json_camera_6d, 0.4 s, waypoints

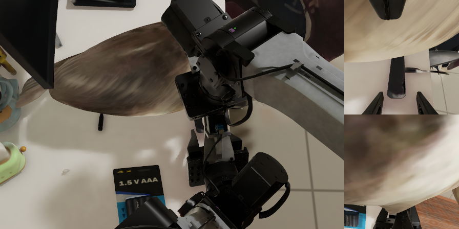R 57 -24 673, -5 19 98, 95 -30 11, 0. L 64 36 759, -16 -63 76, 99 -15 8, 48. Camera 727, 0 -38 -92
{"right": {"position": [0.057, -0.024, 0.673], "rotation": [-0.317, -0.934, 0.163, 0.947, -0.303, 0.109], "gripper": 0.000}, "left": {"position": [0.064, 0.036, 0.759], "rotation": [-0.067, -0.758, -0.649, 0.985, -0.153, 0.078], "gripper": 0.048}}

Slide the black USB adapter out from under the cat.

{"right": {"position": [0.046, -0.047, 0.681], "rotation": [-0.305, -0.949, 0.074, 0.948, -0.295, 0.123], "gripper": 0.000}, "left": {"position": [0.058, 0.030, 0.764], "rotation": [-0.059, -0.745, -0.665, 0.985, -0.150, 0.081], "gripper": 0.048}}
